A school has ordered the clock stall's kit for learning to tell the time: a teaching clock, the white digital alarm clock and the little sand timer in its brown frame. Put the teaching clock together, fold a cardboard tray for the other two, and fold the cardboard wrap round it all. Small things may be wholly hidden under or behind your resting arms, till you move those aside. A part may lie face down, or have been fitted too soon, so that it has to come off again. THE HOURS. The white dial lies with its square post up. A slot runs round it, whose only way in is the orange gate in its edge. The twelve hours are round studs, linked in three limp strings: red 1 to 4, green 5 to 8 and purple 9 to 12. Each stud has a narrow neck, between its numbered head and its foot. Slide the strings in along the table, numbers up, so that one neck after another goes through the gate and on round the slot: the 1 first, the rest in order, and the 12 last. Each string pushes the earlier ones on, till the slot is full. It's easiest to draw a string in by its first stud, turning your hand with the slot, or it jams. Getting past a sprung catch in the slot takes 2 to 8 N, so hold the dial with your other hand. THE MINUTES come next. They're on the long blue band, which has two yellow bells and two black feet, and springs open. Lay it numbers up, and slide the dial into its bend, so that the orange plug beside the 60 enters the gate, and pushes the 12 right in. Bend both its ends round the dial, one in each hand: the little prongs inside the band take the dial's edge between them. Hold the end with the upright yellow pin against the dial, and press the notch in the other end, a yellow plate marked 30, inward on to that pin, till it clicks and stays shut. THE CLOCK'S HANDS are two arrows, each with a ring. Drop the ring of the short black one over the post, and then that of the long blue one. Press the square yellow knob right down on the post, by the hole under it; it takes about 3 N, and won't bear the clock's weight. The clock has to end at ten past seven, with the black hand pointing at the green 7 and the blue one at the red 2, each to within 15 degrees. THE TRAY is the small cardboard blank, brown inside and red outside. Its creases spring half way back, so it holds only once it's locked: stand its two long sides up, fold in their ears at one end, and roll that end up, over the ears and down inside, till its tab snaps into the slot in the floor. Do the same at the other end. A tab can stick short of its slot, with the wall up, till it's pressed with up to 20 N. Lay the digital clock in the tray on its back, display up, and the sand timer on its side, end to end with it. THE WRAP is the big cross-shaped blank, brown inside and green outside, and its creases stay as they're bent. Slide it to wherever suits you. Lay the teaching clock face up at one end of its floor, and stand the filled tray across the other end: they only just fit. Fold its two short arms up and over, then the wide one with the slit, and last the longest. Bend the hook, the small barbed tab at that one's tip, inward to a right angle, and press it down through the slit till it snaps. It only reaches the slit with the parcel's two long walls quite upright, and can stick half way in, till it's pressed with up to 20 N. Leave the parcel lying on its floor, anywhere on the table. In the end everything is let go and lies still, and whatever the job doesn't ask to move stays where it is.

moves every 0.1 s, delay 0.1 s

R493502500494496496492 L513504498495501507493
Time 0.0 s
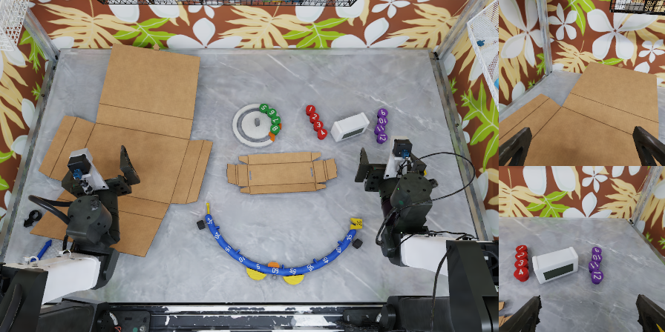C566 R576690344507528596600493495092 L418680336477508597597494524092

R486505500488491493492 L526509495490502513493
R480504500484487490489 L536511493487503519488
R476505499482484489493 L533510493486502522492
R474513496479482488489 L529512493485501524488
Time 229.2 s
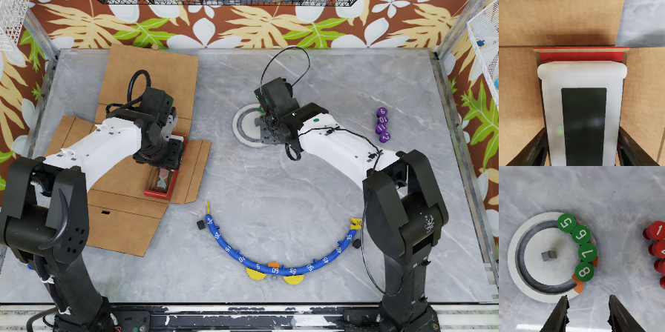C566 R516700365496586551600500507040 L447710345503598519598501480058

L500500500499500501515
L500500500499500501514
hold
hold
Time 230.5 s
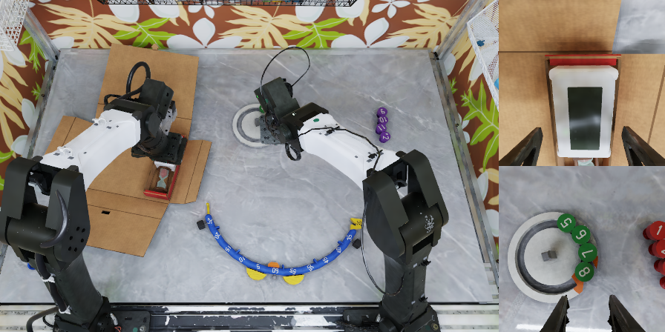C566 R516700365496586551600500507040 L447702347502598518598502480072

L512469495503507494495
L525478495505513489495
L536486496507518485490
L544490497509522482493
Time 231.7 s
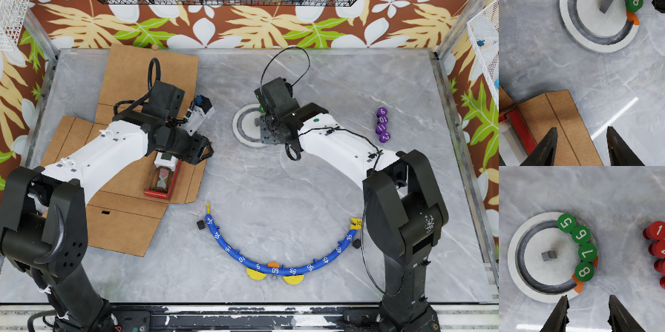C566 R516700365496586551600500507040 L474698349547584528576478439040

L545493526523522480490
L542498526523521480493
L539497527524521481500
L538493528526520480500
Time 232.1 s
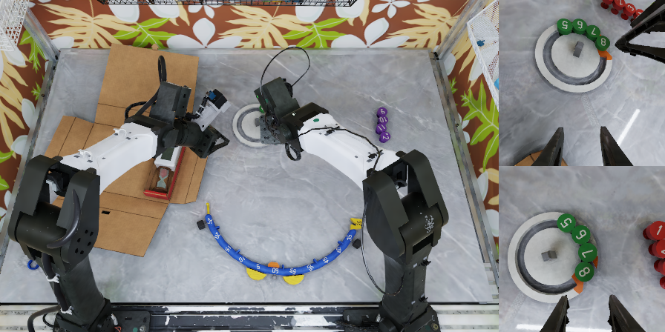C566 R516700365496586551600500507040 L485701358566568532560480422031

L529488520521516485500
L527483521522514485500
L526479521522513486500
L526480523522512486500
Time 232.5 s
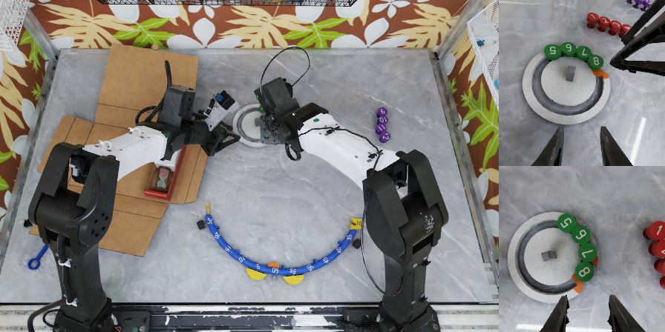C566 R516700365496586551600500507040 L491703363575557534551484415031

L521483516518510489500
L518483512516509490500
L516482511516509490500
L516483511515508491500
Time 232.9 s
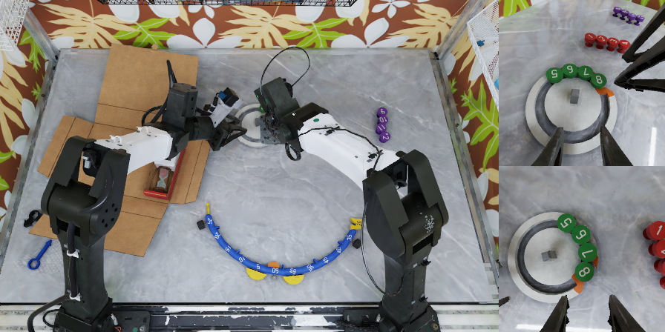C566 R516700365496586551600500507040 L494703367580548536546489412031

L515485510514508492500
L514486508513508492500
L513485508514507492500
L513486507514507492500
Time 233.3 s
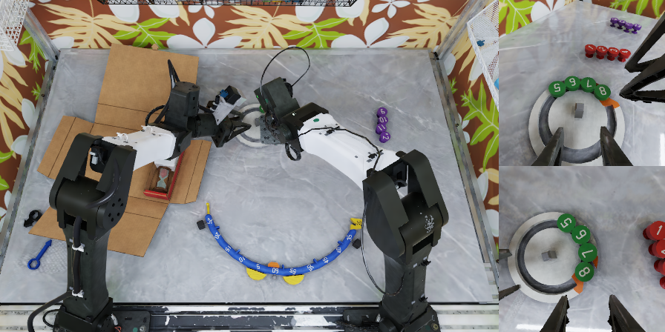C566 R516700365496586551600500507040 L497703371583542536543493410031

L511487505512507494500
L509486503510506495500
L508485501509505496500
L507486500508505496500
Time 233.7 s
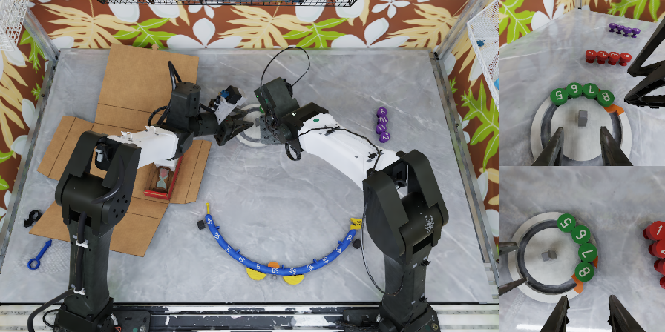C566 R516700365496586551600500507040 L498703372585539537541496409031

L506487500507505496500
L505488500507505497500
L505490499506504497500
L503494499504503498500
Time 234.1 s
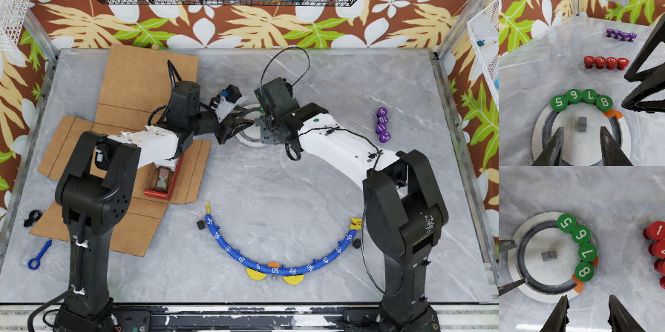C566 R516700365496586551600500507040 L499700372587534536538500408031

L502497499
L500501499
L500502500
L499503500
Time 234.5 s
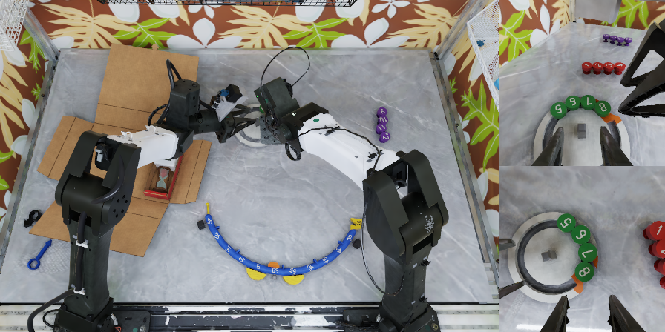C566 R516700365496586551600500507040 L500699372588533535537501407031

L499502500
hold
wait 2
L507511503499500501493
L513520506500500501493
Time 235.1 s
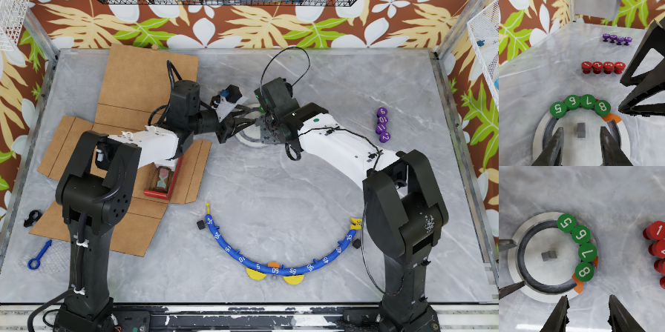C566 R516700365496586551600500507040 L500699372588533535537501407028

L512520506
R500505503 L511517503
R499510506 L509509504
R498514509500501501500 L506501507502498499500
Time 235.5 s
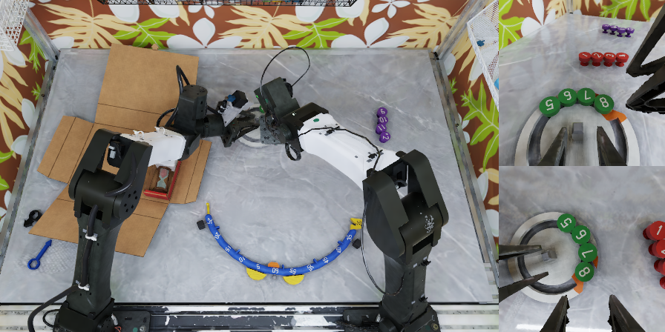C566 R516700365496586551600500507040 L503707373588535533535499406024

R497518511500502501500 L505500507502498499500
R498515509 L503500505
R499513508500501501495 L502500504
R499511508501501501495 L502499504
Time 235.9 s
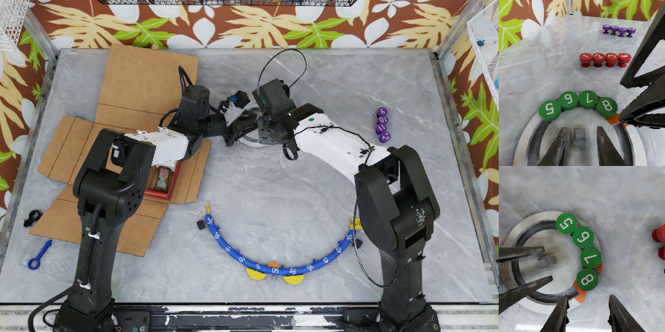C566 R515705367497586550600500507037 L504707374588534533535501406024

R498510508 L501499503
R498512507 L501499503
R499512506 L501499503
R499512507 L501500502
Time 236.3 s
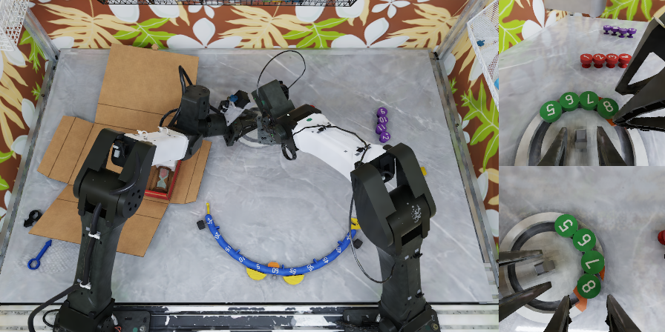C566 R514707368496586550600500507036 L504707374588533534536501407024

R499511506 L501500502500499500495
R499510506 L500500501500499500495
R500508505 L500500501500499500478
R500506504 L500500500500500500480
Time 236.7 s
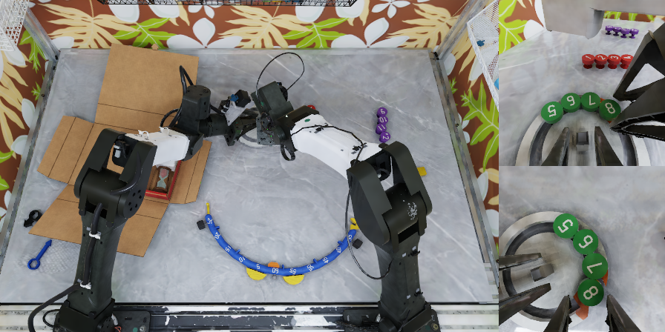C566 R514709368496586550600500507036 L504707375587533535537501407011

R500505504 L500500500500500500490
R501505503 L500500500500500500490
R501505503 L500500500500500500490
R501505503
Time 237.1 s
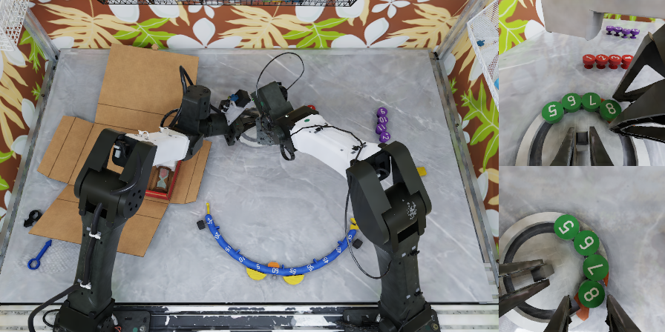C566 R514709369496586551600500507036 L504707375587533535537501407011

R501505502
R500504501
hold
hold
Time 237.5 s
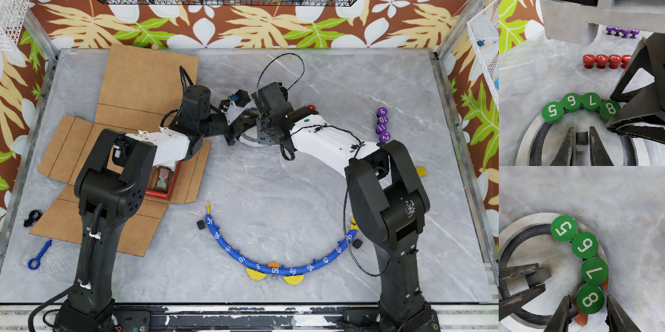C566 R514710369496586551600501506036 L504707375587533535537501407011

hold
hold
R500500499500500500464
R500500499500500500464
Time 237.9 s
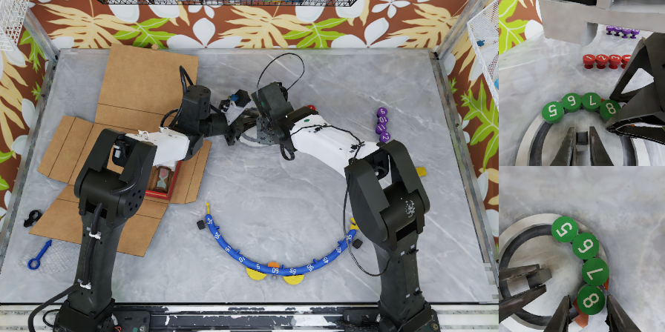C566 R514710370496586551600501506024 L504707375587533535537501407011

R500500499499500500476
R500500499499500500476
R500500499499500500476
hold
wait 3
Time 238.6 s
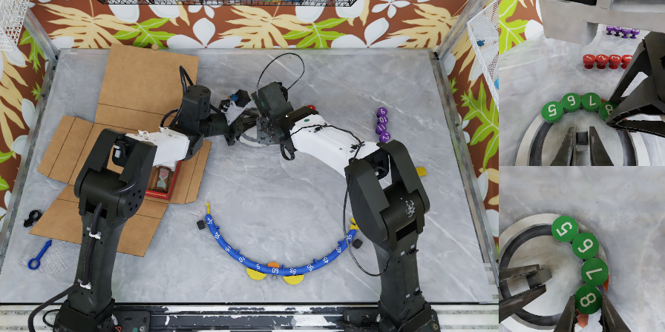C566 R514710369496586551600501506024 L504707375587533535537501407010

R501501498
R502502496
R504502494500495500490
R505503491500491500490
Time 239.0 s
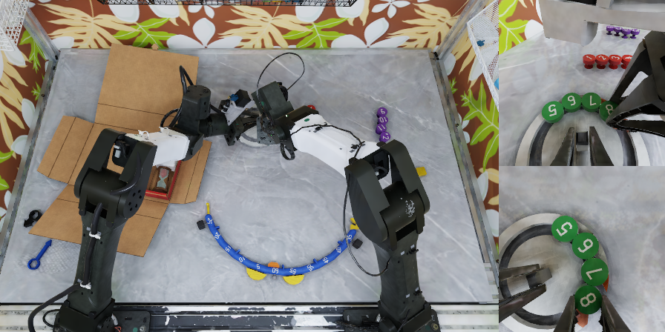C566 R514710370496586551600501506024 L504707375587533535537501407010

R507503488500486499490
R508503486499482498490
R508503484498478498490
R507503483498476497490
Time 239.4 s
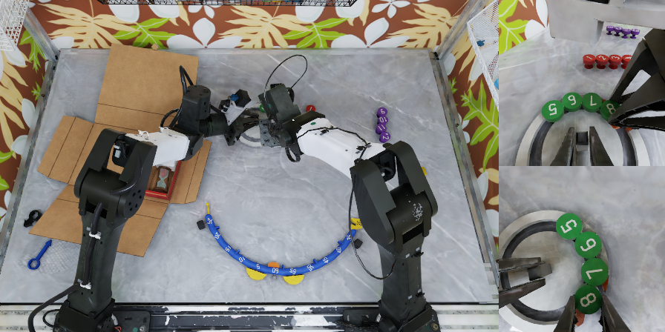C566 R515710369488585552598502520024 L504707375587533535537501407010

R507503481498475497490
R506503479498474497490
R506503477497480497490
R505503476497486497490
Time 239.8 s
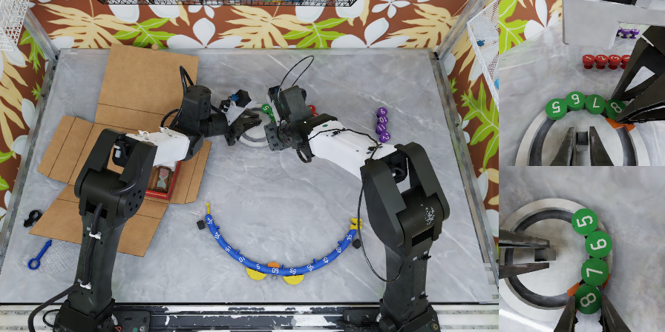C566 R516710367478584549592501539024 L505707374588533535537501407011

R505503474497492497490
R506504474496495498490
R507503473496496498490
R507503473496497498490
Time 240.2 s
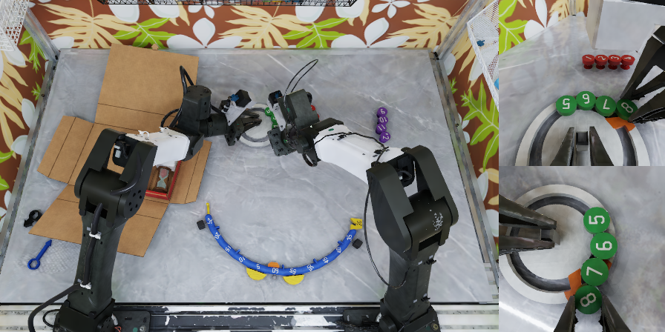C566 R518710364476584548590501543024 L505707374588533535537501407011

R507503471497497498490
R507503470497498498490
R507503467497498498490
R507503466497498498490
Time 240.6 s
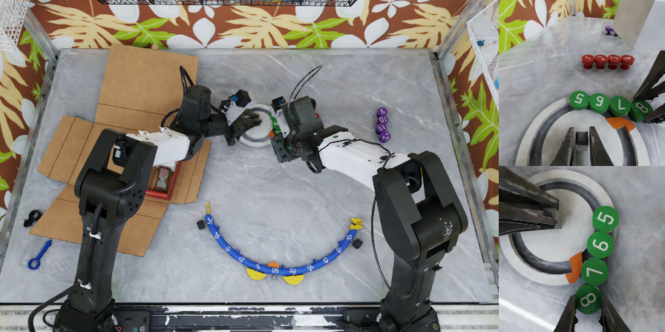C566 R519710359476585548590501544024 L505707374588533535537501407011

R508503465497498498490
R508502465497499498490
R508502467497499498490
R507502470
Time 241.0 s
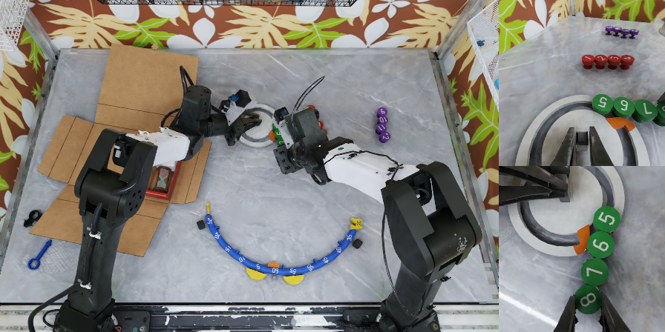C566 R521710351476585546589501545024 L505707374588533535537501407011

R506502474
R506502477
R506502479
R506502480
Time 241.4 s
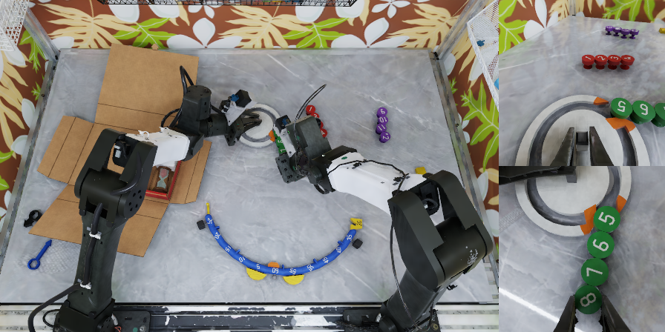C566 R521710346475585546589501546024 L505707374588533535537501407011

R506502481
R506502482
R506502482
R505502484
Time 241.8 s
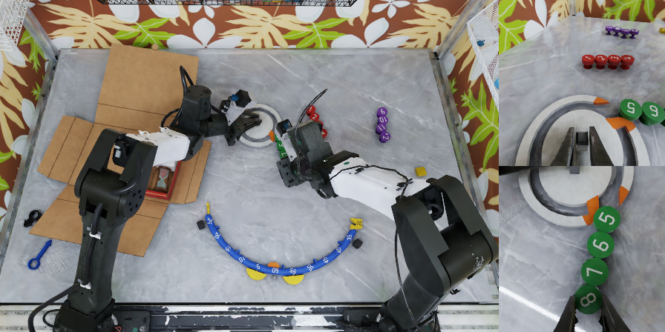C566 R522710344475585546589502546024 L505707374588533535537501407011

R505502486
R504502488
R504502489
R504502490
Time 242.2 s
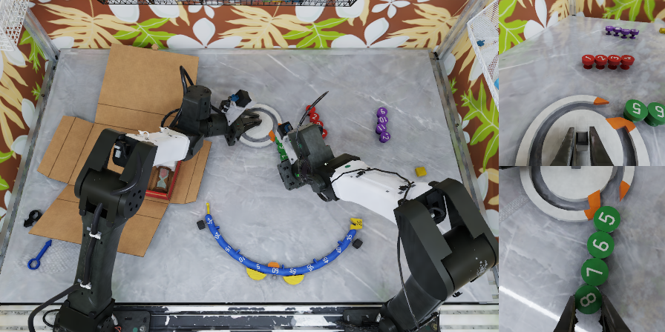C566 R522710342475586546589501546024 L505707374588533535537501407010

R503502494
R503502496
R502502498
R502502498
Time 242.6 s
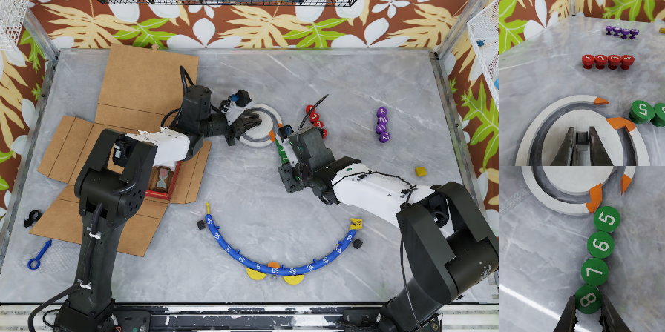C566 R523710340476586545589501546024 L505707374588533535537501407010

R502502498
R502502498
R501502498
R501502498
R501501499
R501502499
R501501499
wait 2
R500497499
R500493500
R502490500
R503488501
R511488501
R517488502
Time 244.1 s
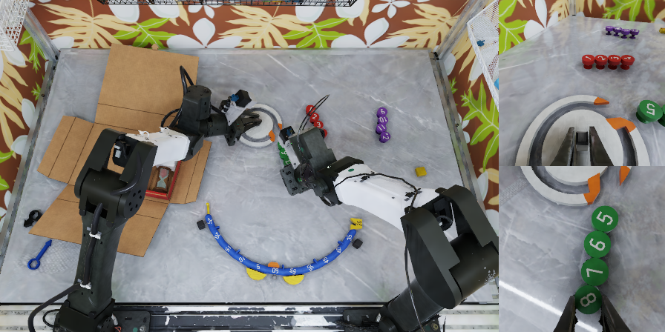C566 R525710338478588543589500546024 L505707374588533535537501407010

R528489503503499502490
R533490504504499503490
R536490504505497503490
R535490504505496503490
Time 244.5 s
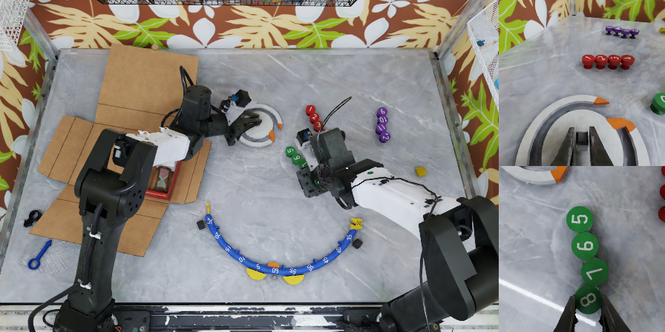C566 R540710336481589542591500542024 L505707374588533535537501407010

R521490506505495503490
R517491507506495503490 L501500492
R517491507506494503490 L502500484
R516494507506495503490 L502500470
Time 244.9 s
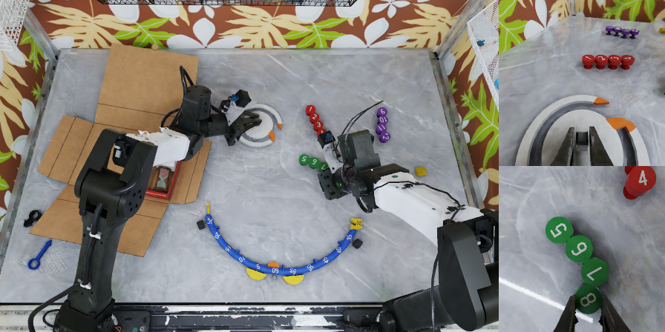C566 R548710334480589541590501543024 L504707374587532537538502408010

R515497509506496502490 L504501456
R504496510506496502490 L506501461
R500497509506496502490 L507501460
R499500509505497501490 L506501458499500500490
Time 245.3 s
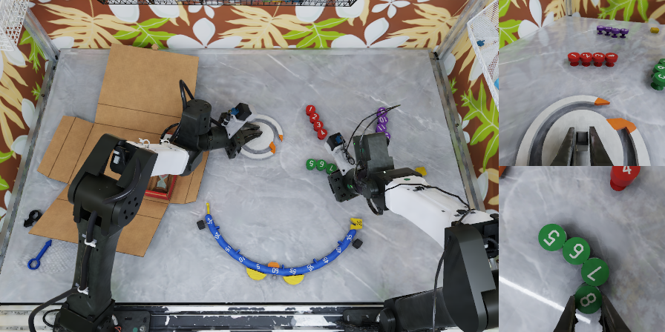C566 R551710334478588542590501544024 L506707364587532537538502408010

R499500509505498501490 L503501463
R499501509504499501490 L505501460
R500501509504499501490 L505501458
R500501508503499501490 L503501464
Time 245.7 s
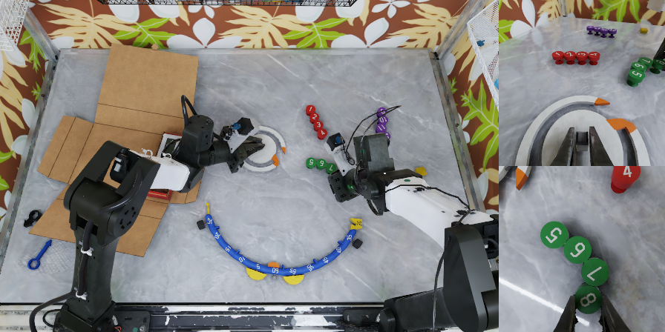C566 R551710335478588543589501545024 L507707352587532538540501408010

R500501508503499501490 L504501467
R500501508503499501490 L503501472
R500502507503499501516 L500501477
R499502507503499501516 L501501482
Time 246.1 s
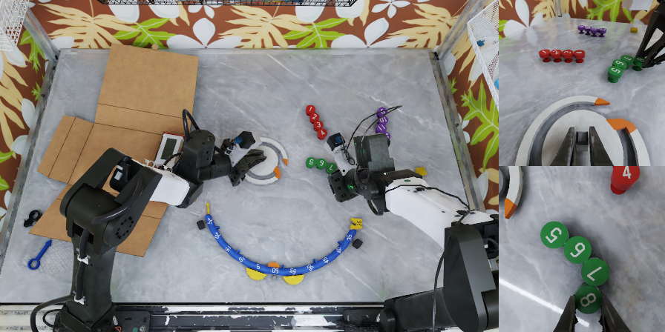C566 R551710335477587544589501545025 L507707346587532538540501408010

R499501505502499501514 L501501488
R498494508504499501500 L500501490
R497489511505499502500 L500501490
R497491509504499502500 L500501489
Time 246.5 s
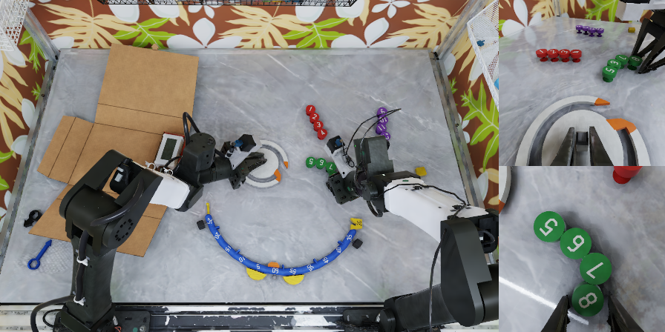C566 R551713335477588542589501546039 L508707345587532538540501408010

R497492507503500501500 L500501490
R497492506 L500501493
R498486505 L500501497
R499480504
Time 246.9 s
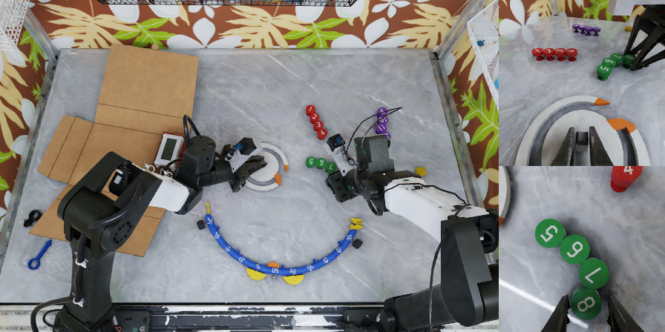C566 R551711337477586545589500546039 L508707344587532537539501408010

R499473500
R500471497
R500475494
R501481492496500500500
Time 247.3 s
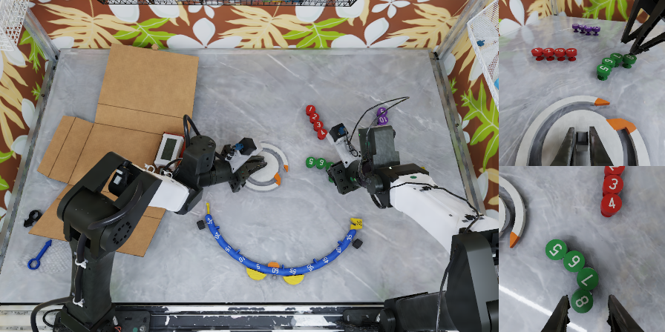C566 R551701339476584548589499546039 L508707344587533537539502408010

R498492504495501499500
R495499519496503499500
R491503533496504499500
R492509536496505499505
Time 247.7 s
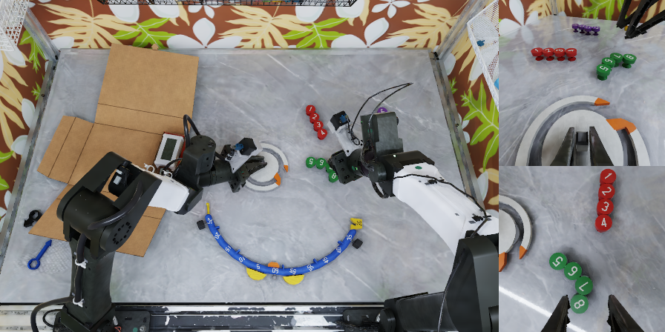C566 R549697346476584548589499545039 L508707344587533537539502408010

R491510536496506499505
R492508536496506499500
R492508538496506499500
R492508537496506498500
